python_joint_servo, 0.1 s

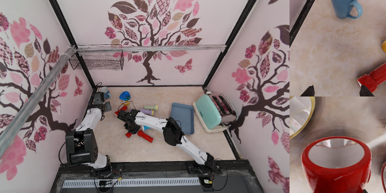R joints 62 149 135 -69 1 97, 254 157 28, 7 11 -99, -58 -81 -13, 37. L joints 6 86 60 -26 -8 -10, 391 366 147, 59 20 -78, 32 -95 0, 58. Camera -125 66 879, 64 -1 -76, -2 -100 0
right.servo_j([1.083, 2.595, 2.353, -1.201, 0.012, 1.687])
right.gripper.move(0.037)
left.servo_j([0.097, 1.496, 1.044, -0.449, -0.132, -0.174])
left.gripper.move(0.058)

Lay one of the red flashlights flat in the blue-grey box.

right.servo_j([1.068, 2.521, 2.469, -1.354, 0.011, 1.656])
right.gripper.move(0.015)
